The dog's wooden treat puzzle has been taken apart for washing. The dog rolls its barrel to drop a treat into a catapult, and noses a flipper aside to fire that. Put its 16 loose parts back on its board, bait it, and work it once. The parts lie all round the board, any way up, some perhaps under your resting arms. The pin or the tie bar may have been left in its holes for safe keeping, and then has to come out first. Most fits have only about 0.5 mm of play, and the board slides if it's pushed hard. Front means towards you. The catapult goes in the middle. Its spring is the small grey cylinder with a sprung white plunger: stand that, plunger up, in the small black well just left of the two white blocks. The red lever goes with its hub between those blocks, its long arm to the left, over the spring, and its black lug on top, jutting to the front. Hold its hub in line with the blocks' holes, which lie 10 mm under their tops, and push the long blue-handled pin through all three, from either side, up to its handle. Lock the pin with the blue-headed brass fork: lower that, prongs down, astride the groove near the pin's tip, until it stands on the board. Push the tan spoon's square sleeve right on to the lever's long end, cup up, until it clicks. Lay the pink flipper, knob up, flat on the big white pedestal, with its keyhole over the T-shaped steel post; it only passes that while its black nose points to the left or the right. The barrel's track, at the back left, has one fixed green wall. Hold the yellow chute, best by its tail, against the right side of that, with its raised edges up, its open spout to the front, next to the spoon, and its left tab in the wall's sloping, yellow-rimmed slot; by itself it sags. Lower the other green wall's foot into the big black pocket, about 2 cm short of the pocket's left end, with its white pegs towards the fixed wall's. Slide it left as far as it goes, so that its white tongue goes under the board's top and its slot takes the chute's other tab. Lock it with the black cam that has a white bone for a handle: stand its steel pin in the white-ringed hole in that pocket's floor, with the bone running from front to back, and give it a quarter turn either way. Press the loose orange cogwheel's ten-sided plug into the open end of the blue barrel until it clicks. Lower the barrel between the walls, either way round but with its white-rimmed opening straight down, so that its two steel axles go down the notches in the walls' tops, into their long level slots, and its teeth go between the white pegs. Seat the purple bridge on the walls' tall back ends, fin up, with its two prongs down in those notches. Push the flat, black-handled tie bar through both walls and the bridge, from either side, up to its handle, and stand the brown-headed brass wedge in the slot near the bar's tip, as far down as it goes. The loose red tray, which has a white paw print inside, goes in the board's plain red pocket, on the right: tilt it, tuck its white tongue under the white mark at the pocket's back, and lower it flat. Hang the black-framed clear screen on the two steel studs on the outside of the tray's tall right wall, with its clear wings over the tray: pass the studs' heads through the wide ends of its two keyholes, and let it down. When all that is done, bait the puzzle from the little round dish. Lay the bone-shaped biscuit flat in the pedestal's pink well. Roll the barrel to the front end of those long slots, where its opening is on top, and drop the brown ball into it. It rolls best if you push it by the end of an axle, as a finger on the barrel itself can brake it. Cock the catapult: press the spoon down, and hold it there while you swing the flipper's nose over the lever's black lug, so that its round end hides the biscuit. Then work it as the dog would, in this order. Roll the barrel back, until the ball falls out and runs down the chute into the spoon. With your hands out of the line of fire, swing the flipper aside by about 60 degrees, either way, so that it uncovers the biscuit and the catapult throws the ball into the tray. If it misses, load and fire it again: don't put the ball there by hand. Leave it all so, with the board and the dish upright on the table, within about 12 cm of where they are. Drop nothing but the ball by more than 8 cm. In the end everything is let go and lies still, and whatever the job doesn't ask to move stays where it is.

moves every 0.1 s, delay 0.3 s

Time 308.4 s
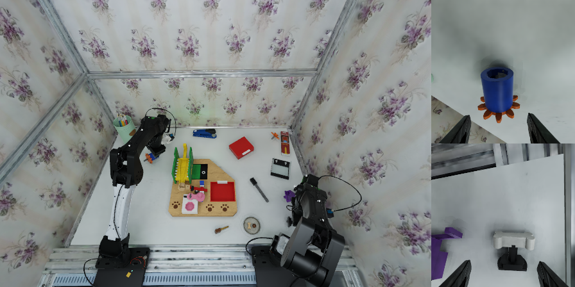C550 R588711317521598500481504402071 L411706403465593507565530430061

R501504489496501499500
R501504488495501500500
R500504488495501500500
R500504488495501500500
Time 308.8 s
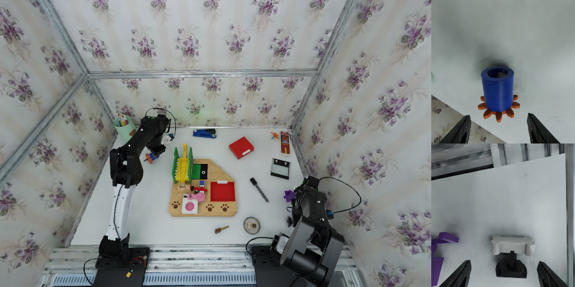C550 R589713316521598500481504402071 L411706403465593507566530431061

R500502488496501499500
R500502488496501499500
R500502488496501499500
R500502488496501499500
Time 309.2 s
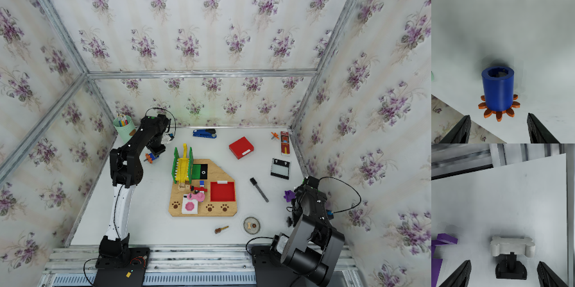C550 R589713316521598499481503402071 L411705403465593507566530431061

R500502488496501499500
R500502488496501499500
R500502490497501499500
R500500493
R500499495
R499500496
R499500496
R499500496
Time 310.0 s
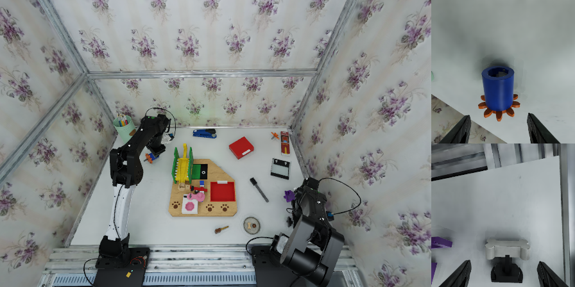C550 R589714315522597498481502402071 L411705403465593507566530431061

R499500496
R499500496
R499500496
R499500497
R499500497
R499500498
R499500498
R499500498
R499500498
R499500498
R499500498
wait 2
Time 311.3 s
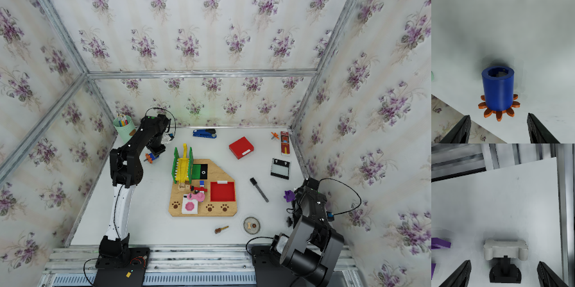C550 R589714314522597497480501402071 L411705403465593507566530431061

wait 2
R501506500
R502511499
R503511500
R504511503
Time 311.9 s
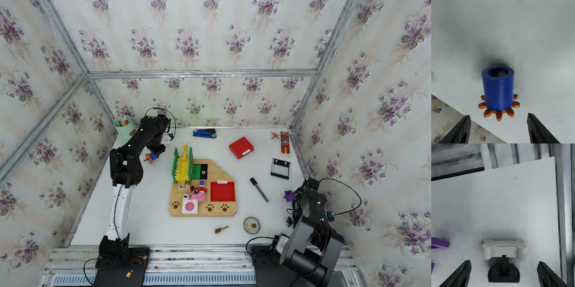C550 R589714313522597496480501402071 L411705403465593507566530431061

R505510506
R505510506
R505510505
R505510505
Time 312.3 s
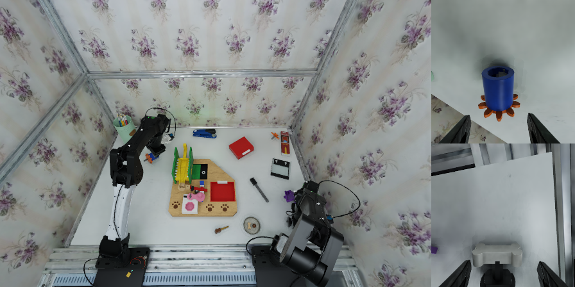C550 R589717312521598495480500402071 L411705403465593507566530431061

R504508505
R504506506
R504505506
R503504505
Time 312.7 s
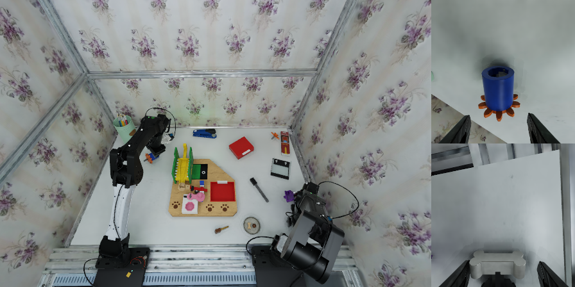C550 R590720312521598495480499402071 L411705403465593507566530431061

R502503504
R502502504
R502502503
R501502503
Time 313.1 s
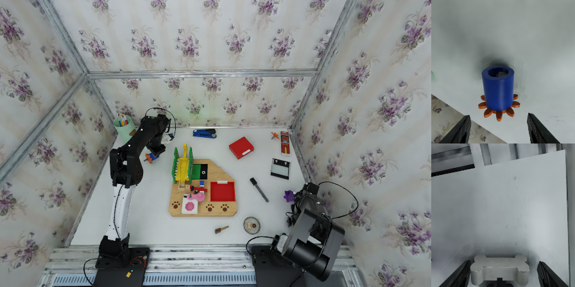C550 R590721312522597496480500402071 L411705403465593507566530431061

R501502503
R501502503
R501502503
R501502504
R501502503
R501502503
R500501502
R500501502
hold
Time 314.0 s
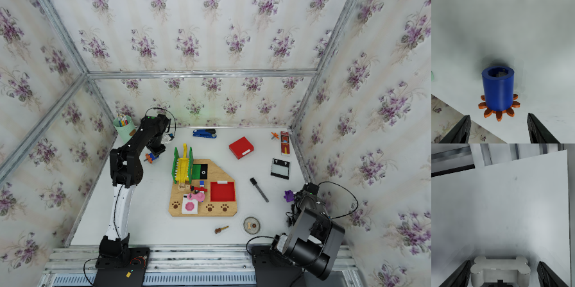C550 R590721313522597496480500402071 L411705403465593507566530431061

hold
hold
R500501501500500501460
R500501501500500501460
R500500501500500501460
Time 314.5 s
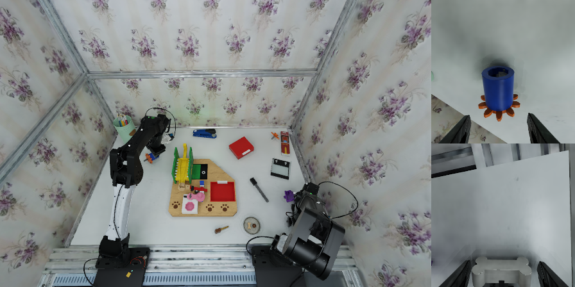C550 R590721313522597496480501402071 L411705403465593507566530431061

R500500501500500501460
R500500501500500501460
hold
hold
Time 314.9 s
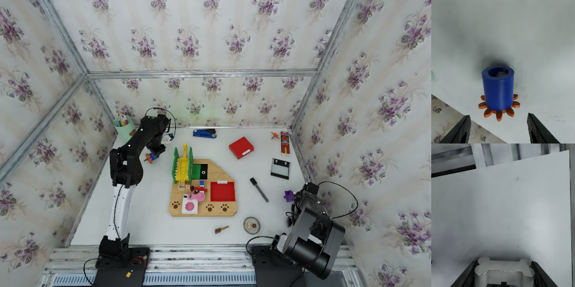C550 R590721313522597496480500402056 L411705403465593507566530431061

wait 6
R498497501
R496493499
R488493499
R483492499
R481493500
R483497498
R485500496
R486501495499503500490
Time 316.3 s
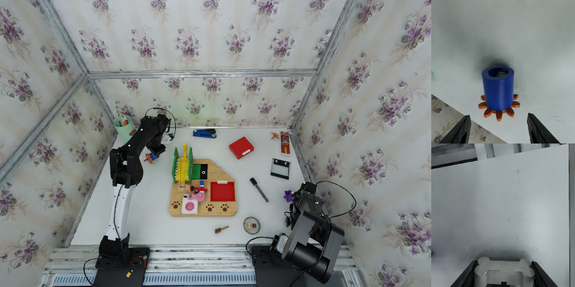C550 R587720313522597497483501402056 L411705403465593507566530431061

R488501495
R490500496
R493501496
R494502496
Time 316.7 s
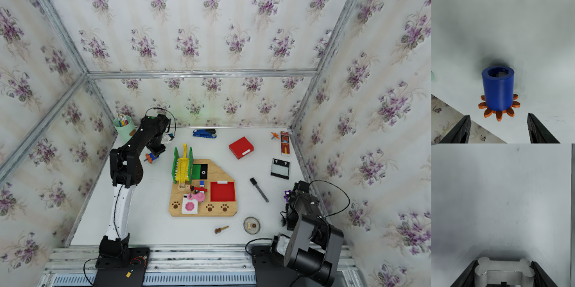C550 R583720313521598497483500401056 L411705403465593507566530431061

R496502497
R498500498
R499500498
hold
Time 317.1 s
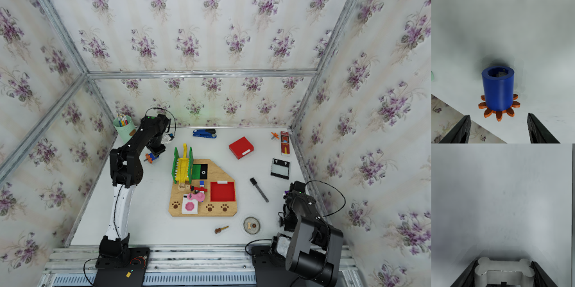C550 R581721313521598496482500402056 L411705403465593507566530431061

hold
hold
R499500498
hold
hold
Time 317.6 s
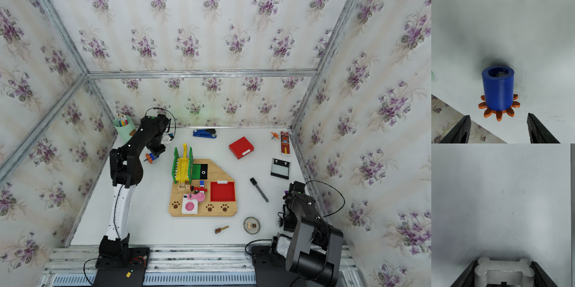C550 R581721313521598496481500402056 L411705403465593507566530431061

hold
hold
hold
R499500499499500500517
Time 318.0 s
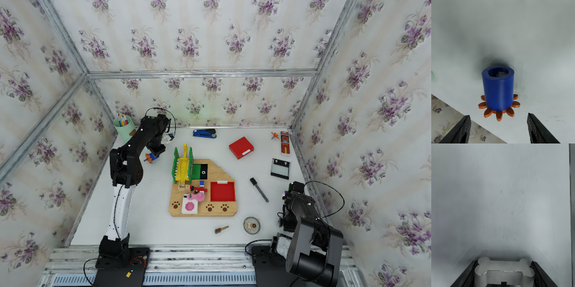C550 R581721313522597496480501402056 L411705403465593507566530431061

R499499499499500500517
R499500499499500500516
hold
hold
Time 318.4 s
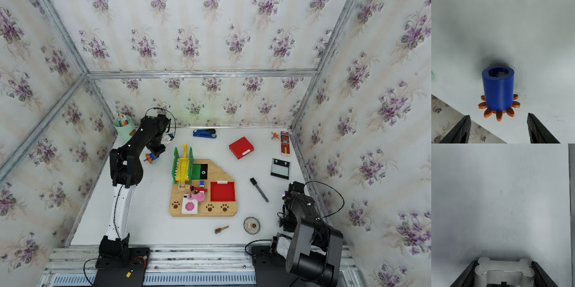C550 R581721313522597496480500402071 L411705403465593507566530431061

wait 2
R500498501501500505500
R500496502502500509500
R498495503504499519500
R496494506507498526500
R494495509509496532500
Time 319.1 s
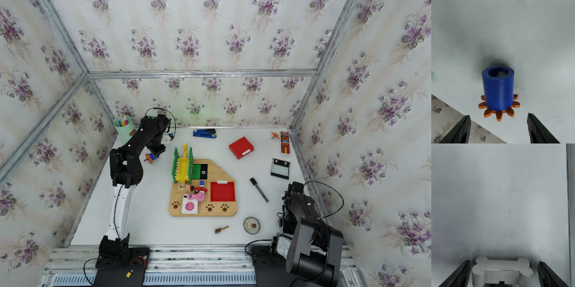C550 R581721311520598495479499402072 L411705403465593507566530431061

R490496510510493535500
R487497511511492534500
R487496512512492532500
R488496511511493525500
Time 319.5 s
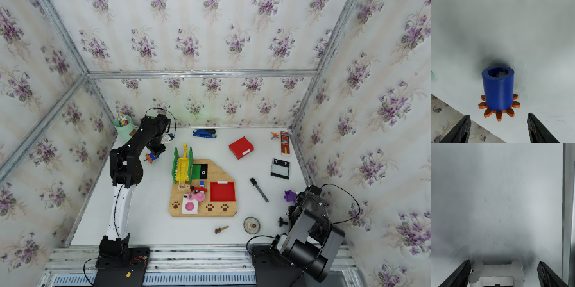C550 R582721310495600498473496404072 L411705403465593507566530431061

R491496510510495518500
R493495509509496511500
R495495508507497507500
R497495508506498505500
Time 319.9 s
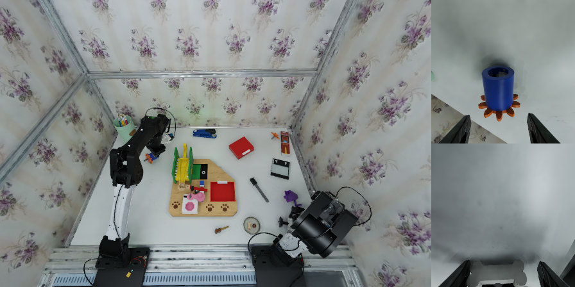C550 R580722311470595502478495403072 L411705403465593507566530431061

R498495508505499504500
R499495507504500503500
R499496507504500503500
R499496507504500503500
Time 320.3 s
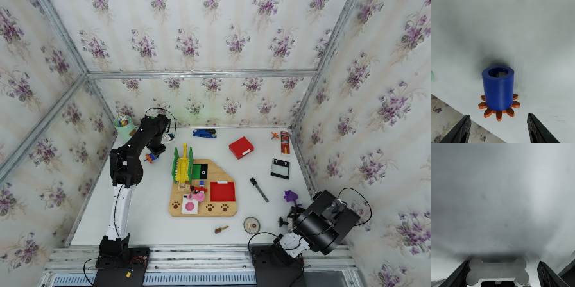C550 R579721311467594504480497402072 L411705403465593507566530431061

R499496507504500503500
R499496507504500503500
R499496507504500503500
R499496506503500503500
R499498503502500502500
hold
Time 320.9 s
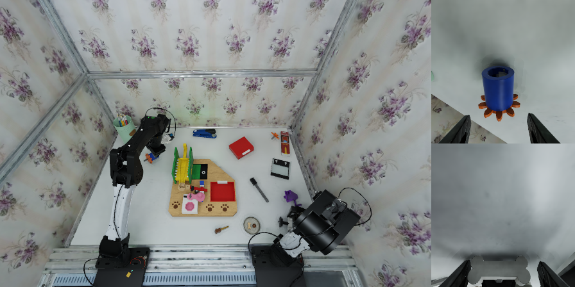C550 R579721312466594506481499402072 L411705403465593507566530431061

hold
hold
R500501499500503500500
R501503499500506498500
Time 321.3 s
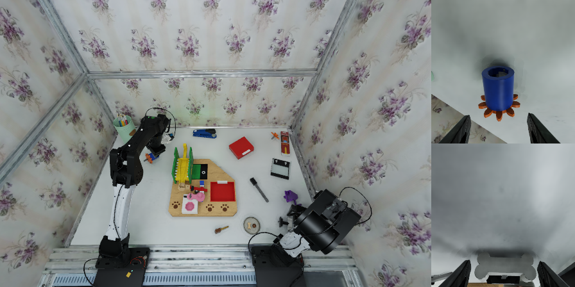C550 R579720313465593507481500402072 L411705403465593507566530431061

R501503499499505498500
R501503499500504498500
R502502501500503498500
R502502501501502498500
R502502501501502498500
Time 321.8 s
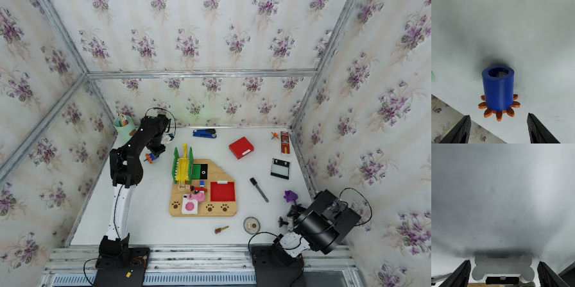C550 R579721313464593507478499402072 L411705403465593507566530431061

R502502501
R502502501
R502502501
R501502501
R501501500
hold
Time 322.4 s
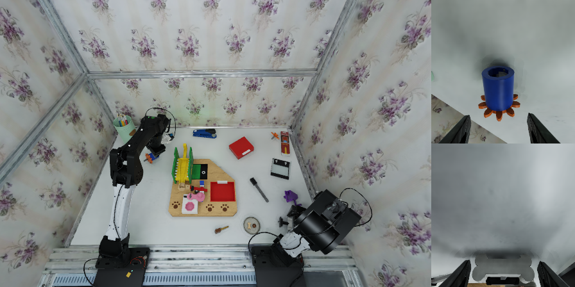C550 R579721313465593508478500403072 L411705403465593507566530431061

R502500501
hold
hold
R501500501500501499460
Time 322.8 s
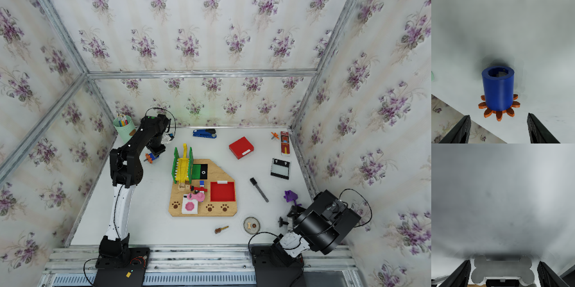C550 R579721313465593508477500403072 L411705403465593507566530431061

R501500500500501499460
R500500500500501499460
R500500500500500499460
R500500500500500499460
hold
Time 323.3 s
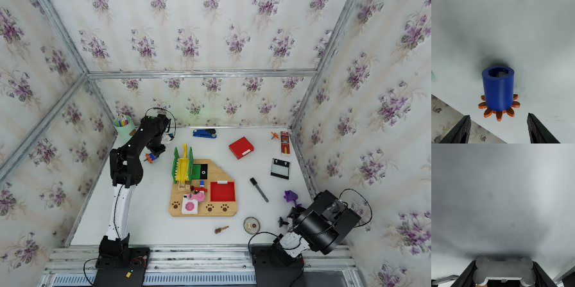C550 R579721313465593508476500403056 L411705403465593507566530431061

hold
hold
hold
hold
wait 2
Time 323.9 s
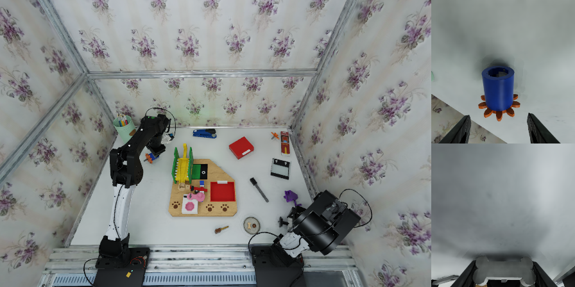C550 R579721313466594509476500403056 L411705403465593507566530431061

R501490500
R501479500
R499464504503495500490
R497453508505490501490
R493455516510481501490
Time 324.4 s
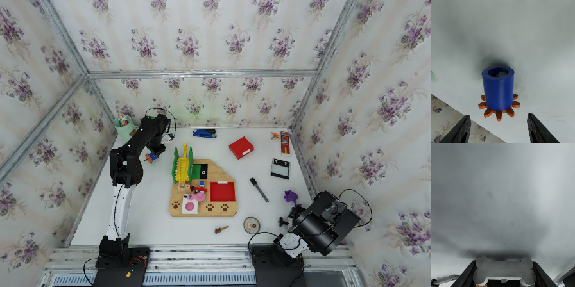C550 R580720313467594510476501403056 L411705403465593507566530431061

R487461522514473503490
R484470526516470503490
R485474528517469502490
R486476533519468501490
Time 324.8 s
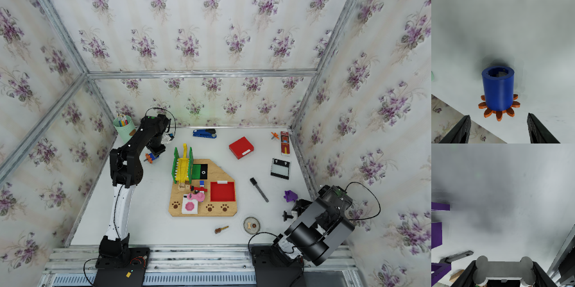C550 R581707318470594514489511401056 L411705403465593507566530431061

R487476536520467500490
R486478538521467499490
R485480539521468500490
R482481542523466499490
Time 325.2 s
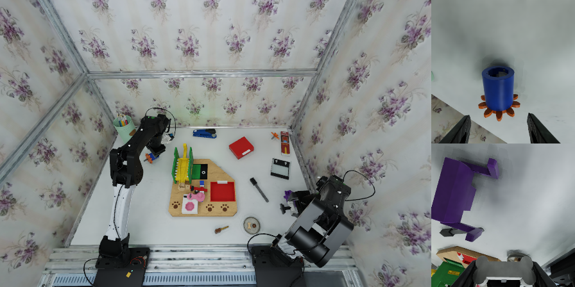C550 R578700327467592520519528406056 L411705403465593507566530431061

R481480548526464498490
R476480554529461498490
R473479559532459498490
R468480560533458498490
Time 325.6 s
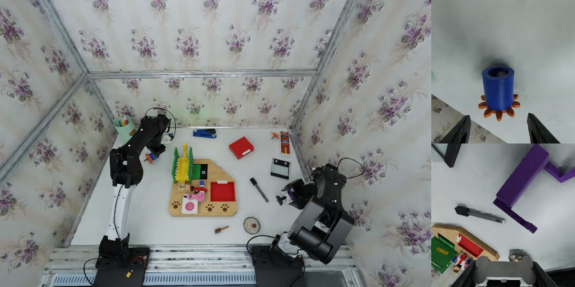C550 R573695338461589525548543424056 L411705403465593507566530431061

R464480560535458498490
R458481559536458498490
R454481558537458499490
R448482557538458500490
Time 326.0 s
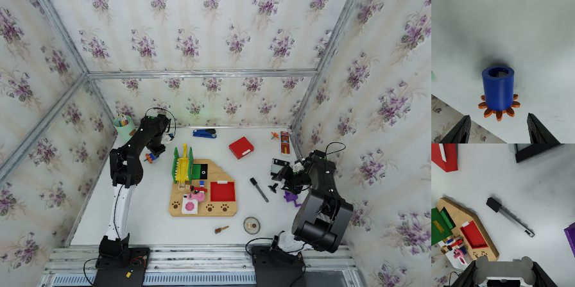C550 R564691353452583530573556462055 L411705403465593507566530431061

R444483555538458501490
R438485551539459503490
R434486548540459504490
R428489543540459506490
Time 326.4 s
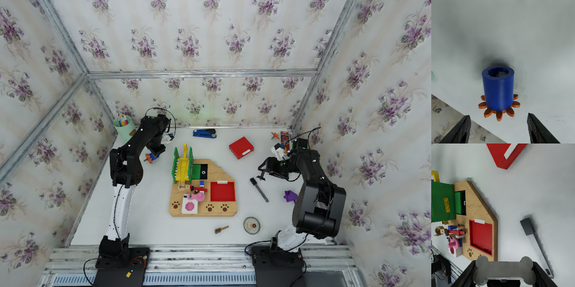C550 R549688367441574531580559512055 L411705403465593507566530431061

R424490540541459507490
R419494533541459509490
R415496526541460510490
R413501518540461512490
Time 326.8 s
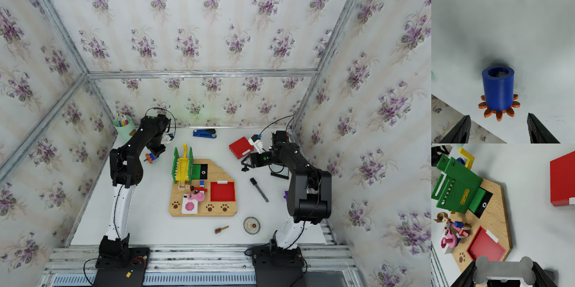C550 R527688378428564525564549559055 L411705403465593507566530431061

R412505511539462514490
R421508506535467514490
R431509501531471514490
R448510501525478513490
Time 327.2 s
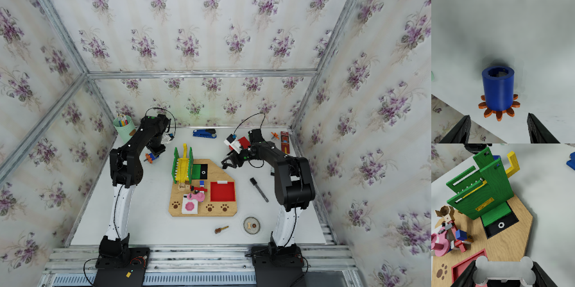C550 R501693382416553513531528591055 L411705403465593507566530431061

R459511502521483512490
R474513504515489510490
R485516505511493508490
R491510504508495506490
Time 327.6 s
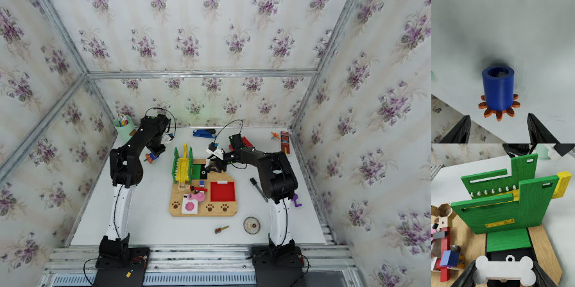C550 R484700380410544502507510599055 L411705403465593507566530431061

R494506501505495505490
R494502500504495505490
R495502499503496504490
R495503499502496504490
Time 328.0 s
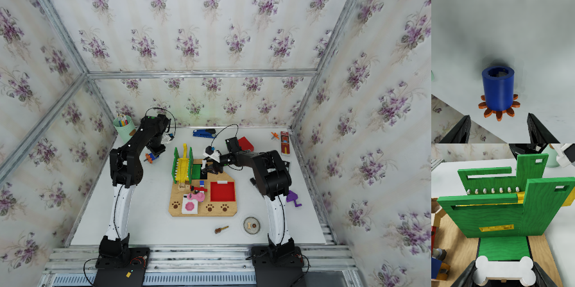C550 R481704381409542502504504600055 L411705403465593507566530431061

R495503499502496504490
R495503498502496504490
R495503498502496504490
R496504498501496503490
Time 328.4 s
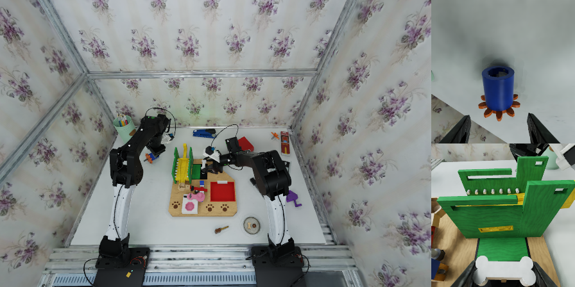C550 R481703382409541502504502600055 L411705403465593507566530431061

R496504498501496503490
R496504497501496503490
R496504497501496503490
R496504497500496503490
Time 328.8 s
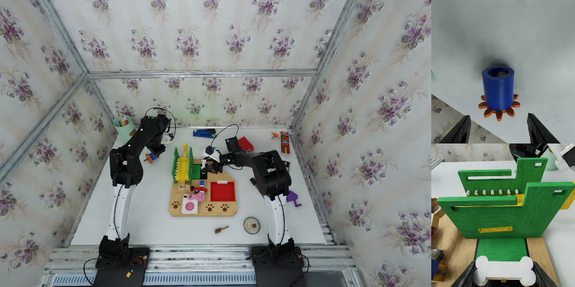C550 R481703382409541503504502600055 L411705403465593507566530431061

R496504498500496503490
R496504498500496503490
R496504497500496503490
R496504498500496503490
R496504498500497503490
R496504498500497503490
R496504498500497503490
R496504498500496503490
R496504498500496503490
R496503498500497503490
R496501499501497503490
R496500499501497503490
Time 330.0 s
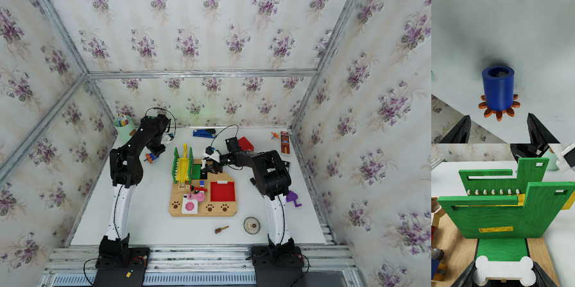C550 R481704381409540502503502600055 L411705403465593507566530431061

R496500499501497503490
R496500499501498503490
R496503500502498503490
R497506499502498503490
R497510498501498503490
R497512497500498503490
